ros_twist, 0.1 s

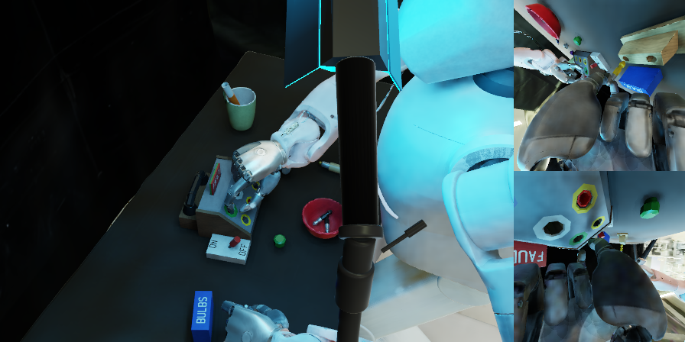R 452 87 91, 25 62 -74, -66 -45 -60, 20, tips -40 -86 196, -36 -110 194, -20 -80 96, 0 -81 91, 19 -87 80. L 340 308 93, 28 -61 -74, 91 41 1, 6, tips -36 92 192, -36 106 192, -19 77 100, 2 78 95, 21 84 84. Camera 150 739 984, 25 -63 -73, -93 -36 0

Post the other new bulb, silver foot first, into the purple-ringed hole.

right_twist: {linear: {x: -0.063, y: -0.008, z: 0.073}, angular: {x: 0.00, y: 0.00, z: 0.00}}
right_gripper: {position: 0.022}
right_thumb: {thumb_x: 0.000, thumb_y: 0.000, thumb_z: 0.000}
right_index: {index_x: 0.000, index_y: 0.000, index_z: 0.000}
right_middle: {middle_x: 0.000, middle_y: 0.000, middle_z: 0.000}
right_ring: {ring_x: 0.000, ring_y: 0.000, ring_z: 0.000}
right_little: {little_x: 0.000, little_y: 0.000, little_z: 0.000}
left_twist: {linear: {x: -0.003, y: 0.003, z: -0.004}, angular: {x: 0.02, y: 0.00, z: -0.02}}
left_gripper: {position: 0.000}
left_thumb: {thumb_x: 0.000, thumb_y: 0.000, thumb_z: 0.000}
left_index: {index_x: 0.000, index_y: 0.000, index_z: 0.000}
left_middle: {middle_x: 0.000, middle_y: 0.000, middle_z: 0.000}
left_ring: {ring_x: 0.000, ring_y: 0.000, ring_z: 0.000}
left_little: {little_x: 0.000, little_y: 0.000, little_z: 0.000}
